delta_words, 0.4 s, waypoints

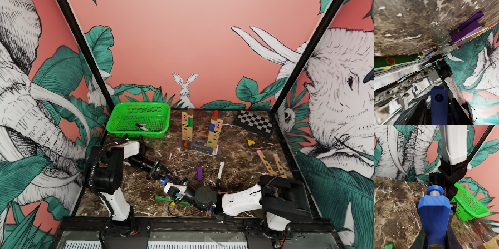R -78 683 268, -85 3 53, 46 -45 76, 20. L -84 768 324, 87 41 -28, 46 -46 76, 31. Camera 879, 1 77 64, 100 -1 0

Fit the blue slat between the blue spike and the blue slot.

R right 6 down 3 away 19 tipnear 5 cw 4 tipleft 3 close 20 L left 40 up 23 away 25 tipaway 4 ccw 1 open 25
